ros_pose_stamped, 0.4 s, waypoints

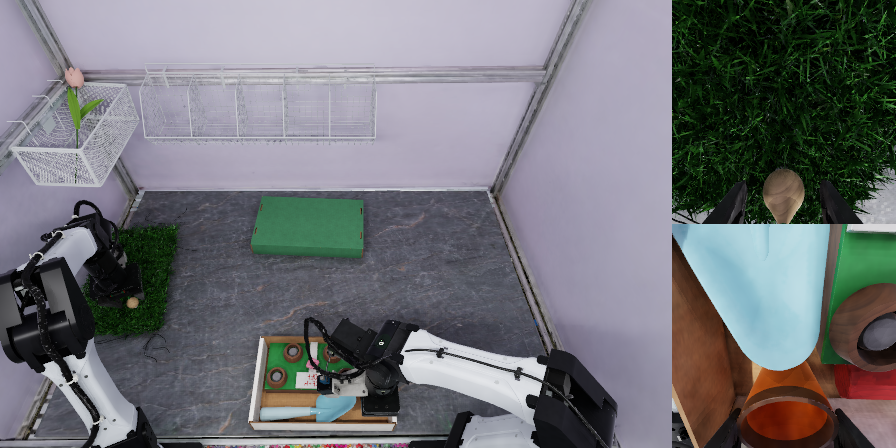R 105 -137 52, 0 2 -100, 100 -1 0, 56. L 340 438 40, 1 1 -100, 37 -93 0, 47. Camera -128 -54 864, 65 -1 -76, -1 -100 0
right_pose: {position: {x: 0.1054, y: -0.1375, z: 0.0521}, orientation: {x: -0.711, y: -0.703, z: -0.006, w: 0.007}}
right_gripper: {position: 0.0564}
left_pose: {position: {x: 0.3397, y: 0.4377, z: 0.0395}, orientation: {x: -0.982, y: -0.189, z: -0.006, w: 0.002}}
left_gripper: {position: 0.0469}

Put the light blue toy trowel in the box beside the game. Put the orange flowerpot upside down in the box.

right_pose: {position: {x: 0.1029, y: -0.1360, z: 0.0510}, orientation: {x: -0.711, y: -0.703, z: -0.003, w: 0.015}}
right_gripper: {position: 0.0502}
left_pose: {position: {x: 0.3355, y: 0.4363, z: 0.0325}, orientation: {x: -0.983, y: -0.183, z: 0.002, w: 0.000}}
left_gripper: {position: 0.0462}
